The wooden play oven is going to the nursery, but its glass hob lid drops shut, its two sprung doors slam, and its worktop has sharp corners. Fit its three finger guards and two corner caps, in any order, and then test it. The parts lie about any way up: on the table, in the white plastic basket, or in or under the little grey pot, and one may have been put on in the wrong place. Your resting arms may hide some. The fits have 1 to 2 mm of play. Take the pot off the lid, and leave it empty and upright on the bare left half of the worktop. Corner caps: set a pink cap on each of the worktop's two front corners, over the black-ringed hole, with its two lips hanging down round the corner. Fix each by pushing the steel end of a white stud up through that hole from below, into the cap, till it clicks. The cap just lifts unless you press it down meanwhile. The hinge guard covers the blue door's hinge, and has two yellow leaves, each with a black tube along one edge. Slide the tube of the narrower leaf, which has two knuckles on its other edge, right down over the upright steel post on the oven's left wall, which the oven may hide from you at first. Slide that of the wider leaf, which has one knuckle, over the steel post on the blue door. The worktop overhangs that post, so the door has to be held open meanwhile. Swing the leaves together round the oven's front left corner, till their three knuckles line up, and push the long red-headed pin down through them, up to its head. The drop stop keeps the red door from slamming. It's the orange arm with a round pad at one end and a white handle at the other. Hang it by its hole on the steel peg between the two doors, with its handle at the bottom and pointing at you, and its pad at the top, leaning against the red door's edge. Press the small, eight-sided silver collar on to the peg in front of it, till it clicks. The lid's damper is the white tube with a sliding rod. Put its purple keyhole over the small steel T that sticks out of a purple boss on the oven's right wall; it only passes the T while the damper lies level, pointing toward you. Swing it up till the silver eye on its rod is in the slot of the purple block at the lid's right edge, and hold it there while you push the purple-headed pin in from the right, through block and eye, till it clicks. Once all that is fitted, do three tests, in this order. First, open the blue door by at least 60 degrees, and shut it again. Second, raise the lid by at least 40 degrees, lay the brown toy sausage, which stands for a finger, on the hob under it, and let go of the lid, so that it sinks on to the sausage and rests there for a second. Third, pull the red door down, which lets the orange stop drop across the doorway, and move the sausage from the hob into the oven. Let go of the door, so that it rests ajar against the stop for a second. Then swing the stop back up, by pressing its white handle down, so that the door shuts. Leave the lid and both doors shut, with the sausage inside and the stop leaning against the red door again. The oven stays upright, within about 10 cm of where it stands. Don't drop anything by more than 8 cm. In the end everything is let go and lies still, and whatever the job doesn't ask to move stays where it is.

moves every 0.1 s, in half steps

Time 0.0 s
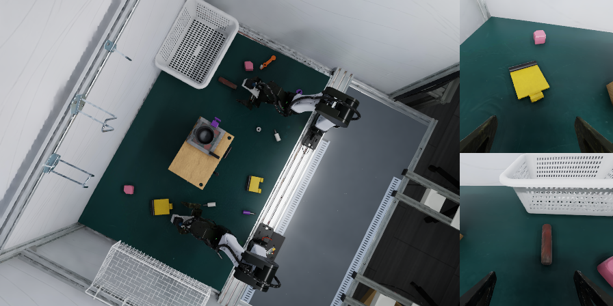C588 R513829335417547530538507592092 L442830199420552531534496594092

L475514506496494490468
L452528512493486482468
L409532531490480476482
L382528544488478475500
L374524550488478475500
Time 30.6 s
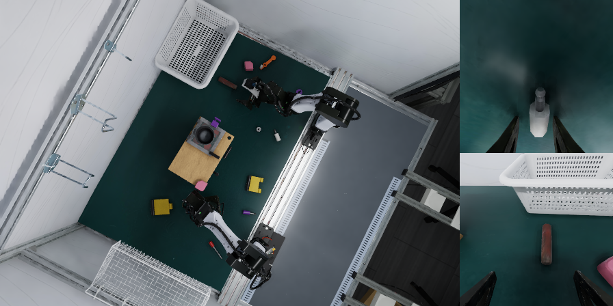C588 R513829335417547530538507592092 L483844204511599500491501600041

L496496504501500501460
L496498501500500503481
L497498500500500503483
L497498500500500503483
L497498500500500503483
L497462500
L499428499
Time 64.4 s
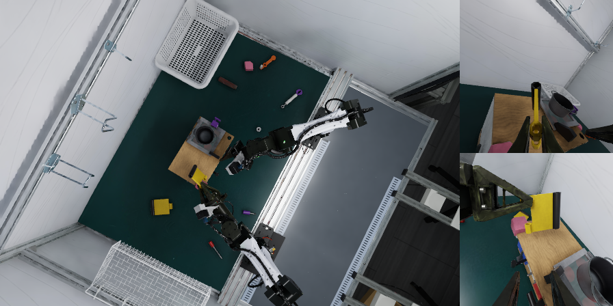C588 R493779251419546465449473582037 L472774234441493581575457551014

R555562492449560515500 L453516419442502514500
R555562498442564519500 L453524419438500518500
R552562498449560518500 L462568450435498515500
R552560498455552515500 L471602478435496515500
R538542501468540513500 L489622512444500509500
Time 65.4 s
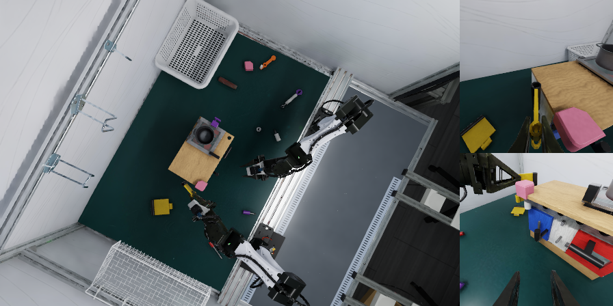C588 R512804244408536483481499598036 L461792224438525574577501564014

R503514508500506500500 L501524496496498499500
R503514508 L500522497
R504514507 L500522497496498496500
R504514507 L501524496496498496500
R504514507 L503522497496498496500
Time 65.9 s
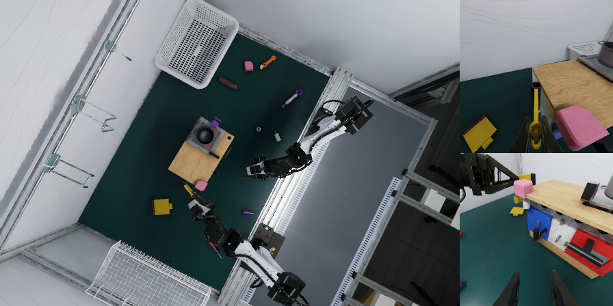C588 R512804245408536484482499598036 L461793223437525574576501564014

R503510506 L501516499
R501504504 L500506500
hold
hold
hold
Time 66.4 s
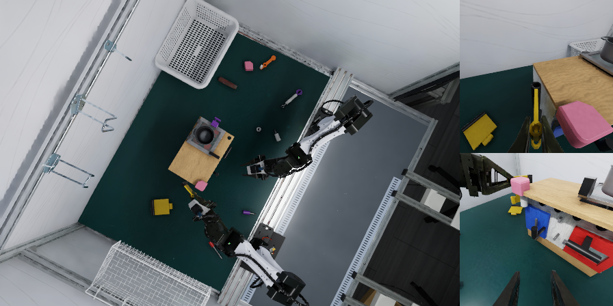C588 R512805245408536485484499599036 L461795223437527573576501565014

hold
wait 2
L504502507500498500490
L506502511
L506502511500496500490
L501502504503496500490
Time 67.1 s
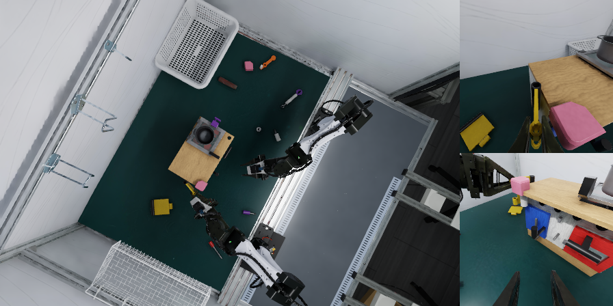C588 R512805245408536485484499599036 L463795225437527573576503564014

L499500501
L497504500
L497508500503500500490
L499514499
L499512499
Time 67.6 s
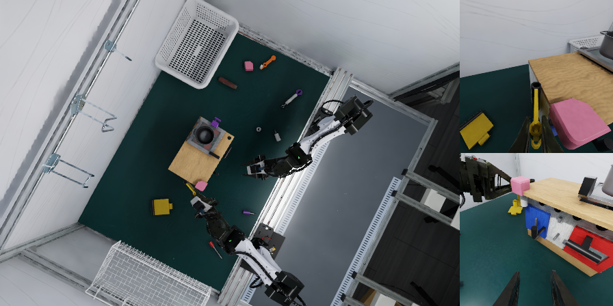C588 R512805245408536485484499599036 L463797225437528572576503565014

hold
L497494500
L497492500
L496494499
L499496499
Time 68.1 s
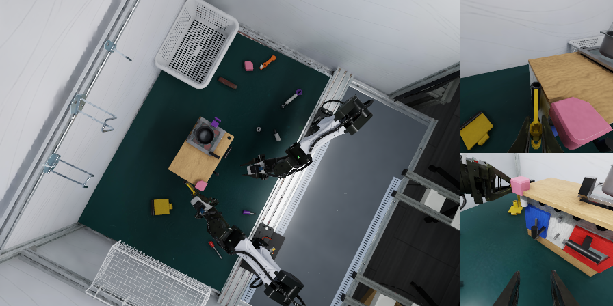C588 R512805245408536485484499599036 L463797225437527573576503565014

hold
hold
hold
hold
hold
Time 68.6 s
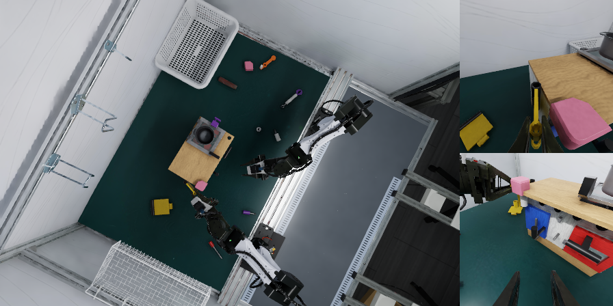C588 R512805245408536485484499599036 L463797225437526573576502565014

hold
L499504501
L497508503
L497516503
L499522501
L497524503
L494524506
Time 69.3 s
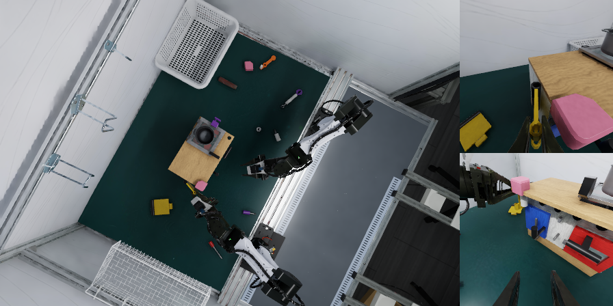C588 R512805245408536485484499599036 L462799225436525573576502565014

L493544507500500503490
L494560506
L496562504
L500572500493500493490
L503580497488500486490
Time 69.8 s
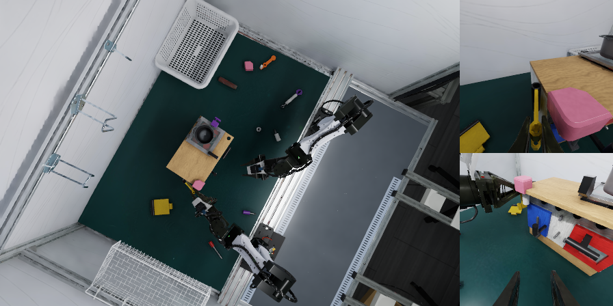C588 R512805245408536485484499599036 L461800226434513574575504566014

L504582496484500482490
L507588496481500479490
L508594494480502475490
L508598494478502473490
L508600494475502471490
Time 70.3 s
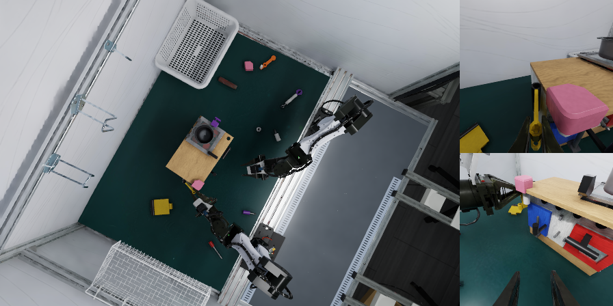C588 R512805245408536485484499599036 L461801226434509575575505566014

L511606494474502469490
L513610496473500468490
L511610494473500468490
L511608494473500468490
L510608490471500467490
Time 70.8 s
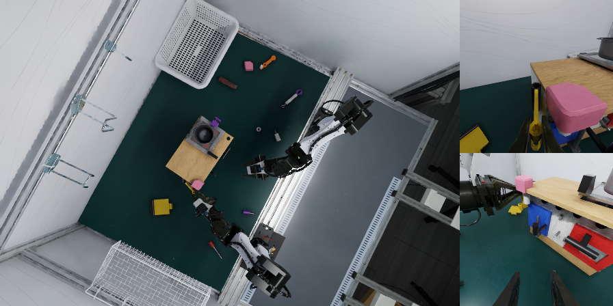C588 R512805245408536485484499599036 L461801226434508575575505566014

L510608490471500467490
L511608491471500467490
L511610494471500467490
L513610493471500467490
L511608491471500467490
L510608490471500467490
L510608490471500467490
L510608493471500467490
L511608494471500467490
L511608494471500467490
L511608491471500467490
L500500500500500500490
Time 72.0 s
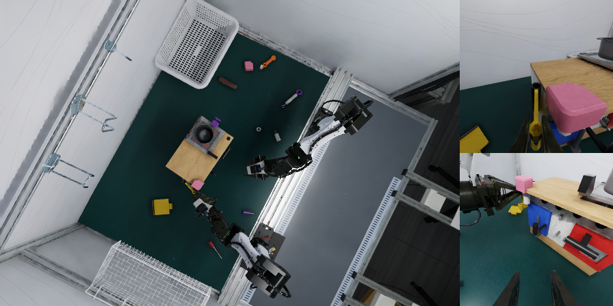C588 R512805245408536485484499599036 L461801226434507575575505566014

hold
L499512501
L499514501
L500500503
L500488503
L500488503
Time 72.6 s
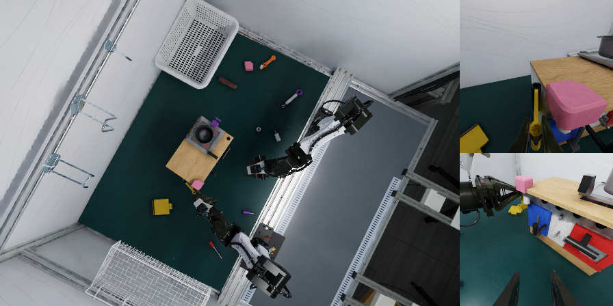C588 R512805245408536485484499599036 L461801226434509575575505566014

L497484503
L496490504
L496492504
L496492504
L497490503
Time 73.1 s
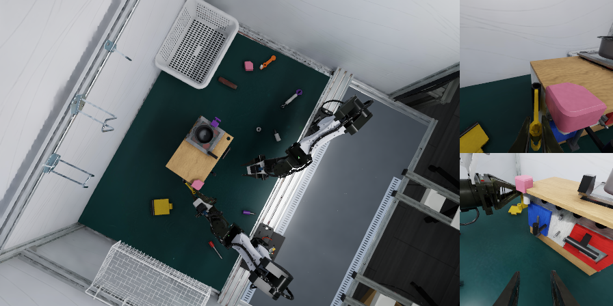C588 R513805245408536485484499599036 L461801226434511575575504566014

L497490503
L499490501
L499492501
L500492500
L500494500
L500494500
L500494500
L500496500
L500496500
hold
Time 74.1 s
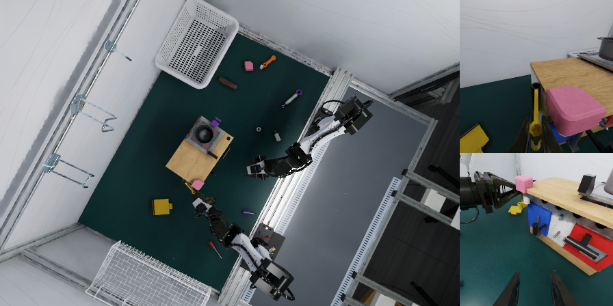C588 R513805245408536485484499599036 L461800226434511575575504566014

hold
hold
L504502496491502489490
L510508493483504478490
L514502491477506472490
L518506493475508468490
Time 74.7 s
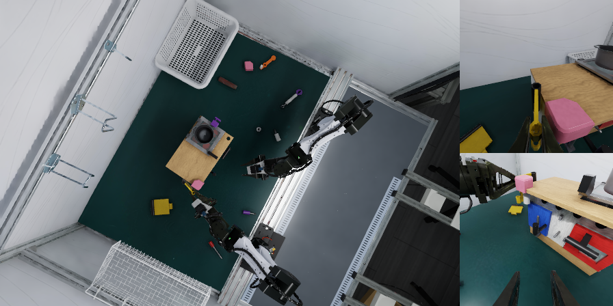C588 R513805245408536485484499599036 L461793226435514575576504565014

L513514496481506476490
L507516498488504486490
L506532500491504489490
L504536501493504490490
L504542501493504490490
L504544501493504490490
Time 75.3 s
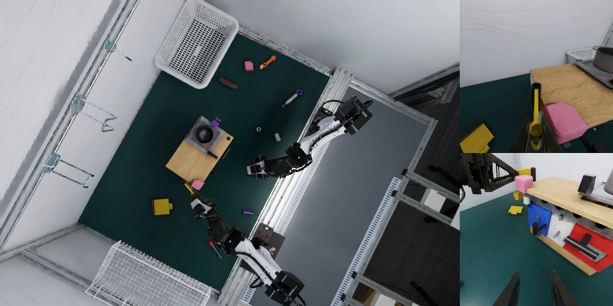C588 R513805245408536485484499599036 L462791225436518575576503565014

L506542500493504490490
L506540500493504490490
L507538498491504492490
L507538498491504492490
L507538498493504490490
L507538498493504490490
L506534500494504492490
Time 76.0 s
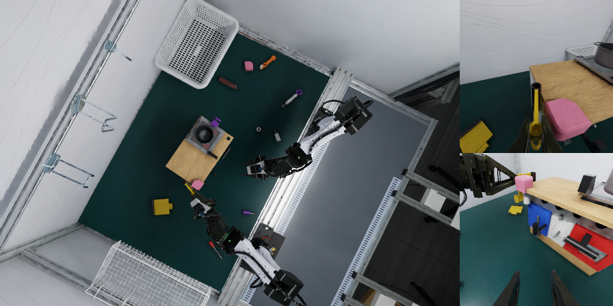C588 R513805245408536485484499599036 L462794225437521575577502564014

L506524500494502494490
L504512501
L504506501
hold
hold
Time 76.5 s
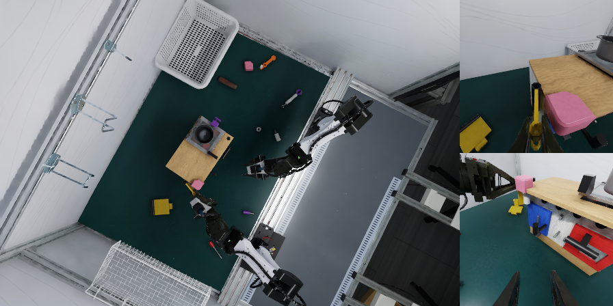C588 R513805245408536485484499599036 L462797225438524575577501564014

hold
hold
hold
hold
L500494500
L499492501
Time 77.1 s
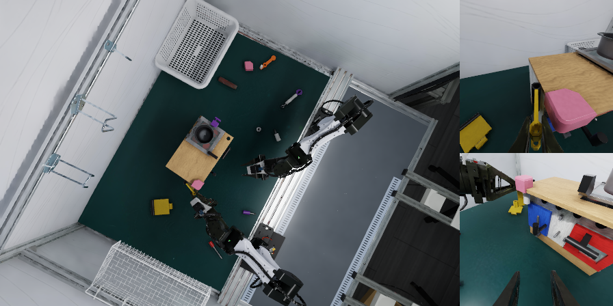C588 R513805245408536485484499599036 L462798225438525575577502564014

L499492501
L500494500503502503490
L500496500503506503490
L499496499
L499494501503504503490
L500498503
L499504504
L497510503
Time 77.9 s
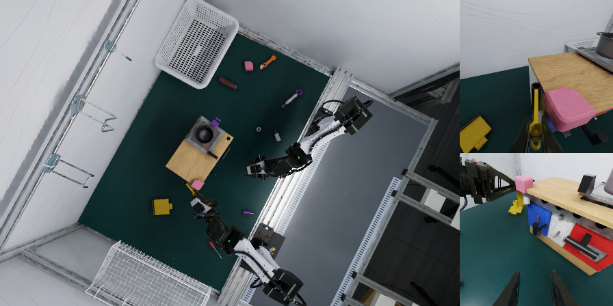C588 R513805245408536485484499599036 L462798225439524575578502563014

L497516503
L494522506
L493524507501502504490
L493536507503502506490
L493542504504500507490
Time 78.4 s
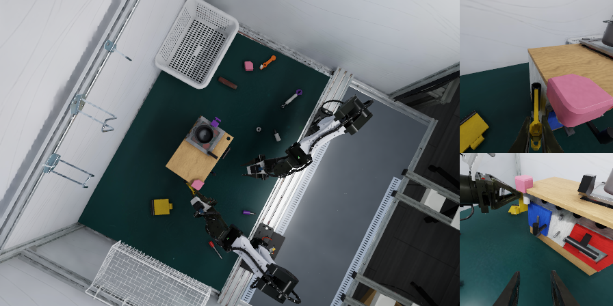C588 R513805245408536485484499599036 L462803225439525575578502563014

L494536503504500507490
L497522503507500507490
L494504503509500508490
L494498503509500508490
L496504501504500504490
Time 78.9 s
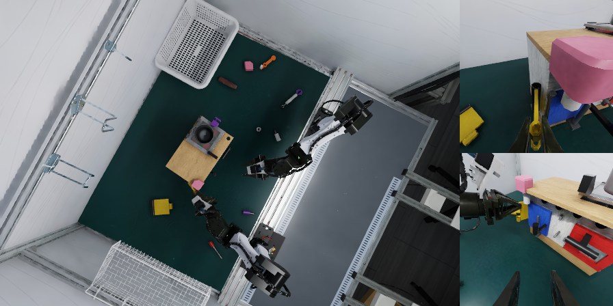C588 R513805245408536485484499599036 L462812225439525575578502563014

L499506501
L500512500503500500490
L501516499501500499490
L501520499
L500514500500500497490
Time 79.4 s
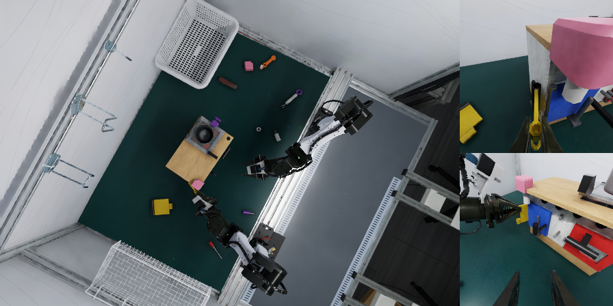C588 R513805245408536485484499599036 L462815225439526575578502563014

L497508500
L497502500
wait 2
L503498497497500494490
L506494494493500487490
L504466496494500492490
L497434500500500497490
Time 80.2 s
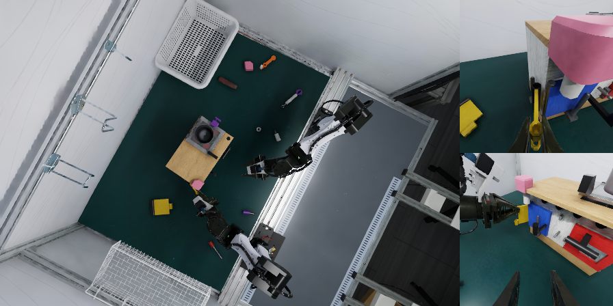C588 R513805245408536485484499599036 L463813224440529574578501563014

L493420504
L494422503501500501490
L494422503503500503490
L496420501503498503490
L496438501
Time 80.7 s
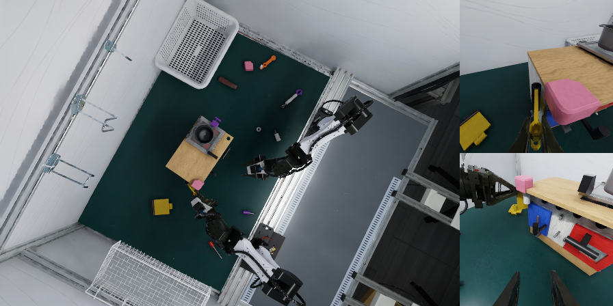C588 R513805245408536485484499599036 L463799224439526575578502563014

L496458501
L496480501
L496488501
L494482503
L494478503
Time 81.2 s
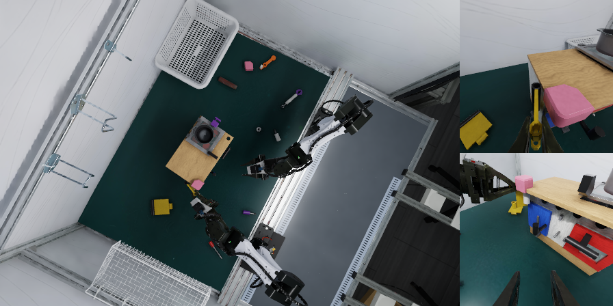C588 R513805245408536485484499599036 L463798224439528575578501563014

L494478503
L494480503504500504490
L496486501
L497492500
L499494499
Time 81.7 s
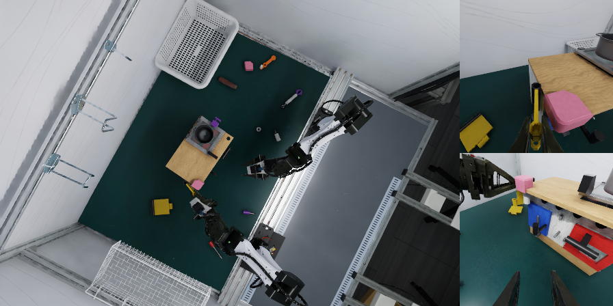C588 R513805245408536485484499599036 L462796224439527575578502563014

L499494499
L499494499
L500494500
L501496501
L501496501
L501496501
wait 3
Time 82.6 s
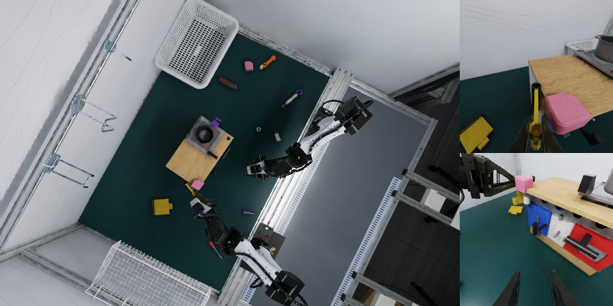C588 R513805245408536485484499599036 L462795225439525575578502563014

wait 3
L494500506501502501490
L489496512503504503490
L482498513
L480502514501506499490
L482502513
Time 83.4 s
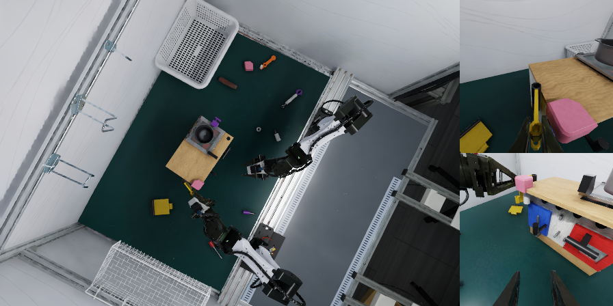C588 R513805245408536485484499599036 L460795226440523576579502562014

L487500510
L492500506499500499490
L493508504
L493514504
L493520502
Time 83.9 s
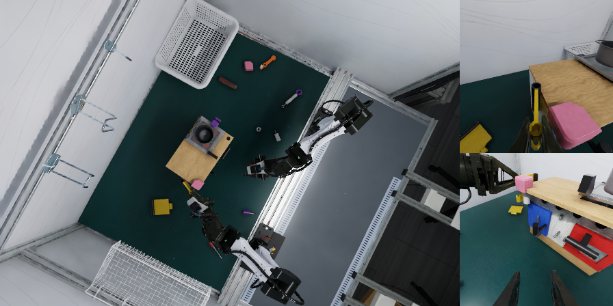C588 R513805245408536485484499599036 L459794226440522577579502561014

L493522502
L497522500
L497524500497500494490
L499524499496498493490
L499526499496498493490
L500526500496500493490
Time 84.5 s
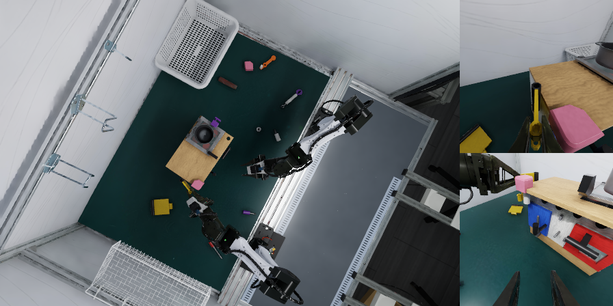C588 R513805245408536485484499599036 L459794227440521577579502561014

L497526497496498493490
L500524497496498493490
L503520497496500493490
L501514496
L500512497
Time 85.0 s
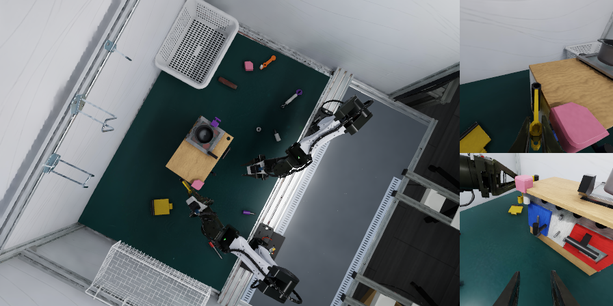C588 R513805245408536485484499599036 L459796227440522577579502561014

L503510500
L503508500
L501504499
hold
hold
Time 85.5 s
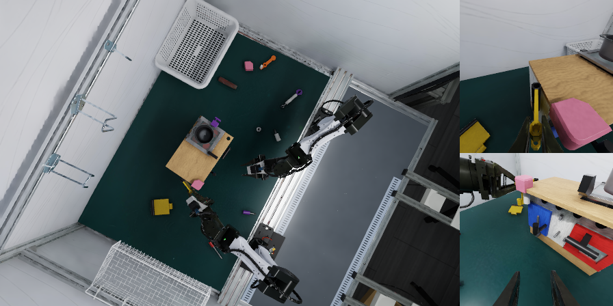C588 R513805245408536485484499599036 L459797227441525577579501561014

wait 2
L499500501501500504490
L497506503
L496512501
L494518500
L492516503500500506490
L492520506500500506490
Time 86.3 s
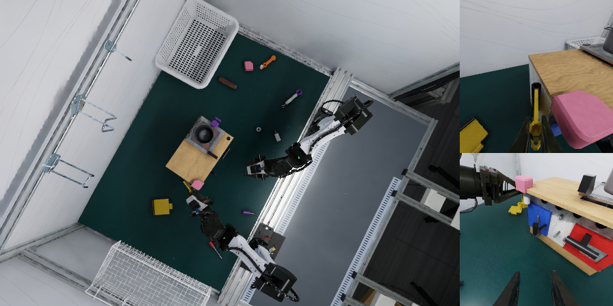C588 R513805245408536485484499599036 L459802227441526576579500561014

L492532506503500508490
L496538504504500510490
L494530503506500511490
L494516503507500513490
L496510501504500510490
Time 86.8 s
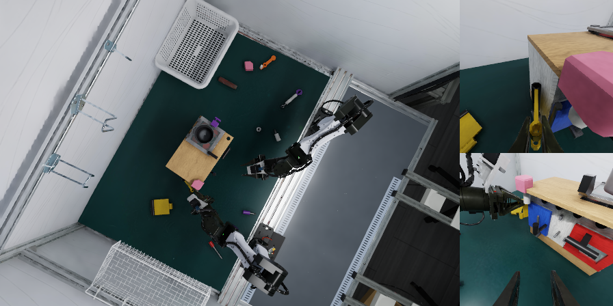C588 R513805245408536485484499599036 L459811227441527576579500561014

L496506501504500507490
L496504501503500506490
L497506500
L499510501
L499510501500500503490
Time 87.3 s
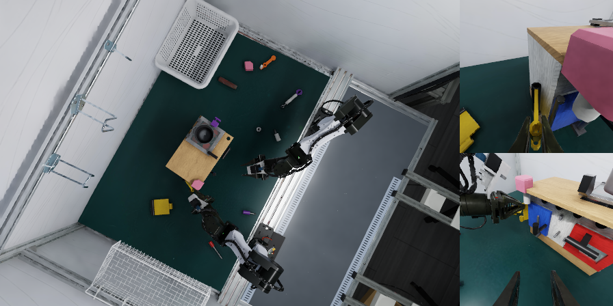C588 R513805245408536485484499599036 L459814227441526576579500561014

L500512500
L499510499
L499510499
L499506499
L500504500
